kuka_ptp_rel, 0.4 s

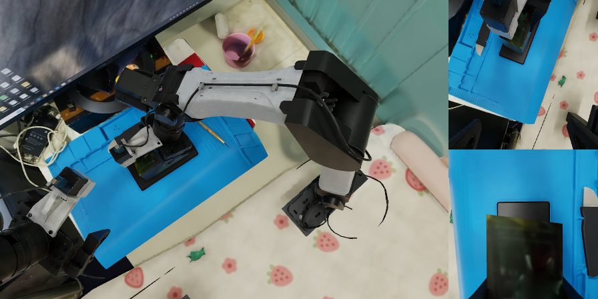R joints 29 109 77 -45 -20 -53, 320 -8 219, 2 41 -91, 99 -10 -3, 56. L joints -3 83 78 -77 24 69, 266 166 351, 11 -41 -91, -96 -26 0, 94. Camera 97 -11 868, 20 -17 -97, -65 -76 0

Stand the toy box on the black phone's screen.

R: PTP_REL {A1 0.06, A2 -0.20, A3 0.58, A4 -0.70, A5 0.27, A6 0.50}
R: GRIP(94.6)
L: GRIP(94.6)
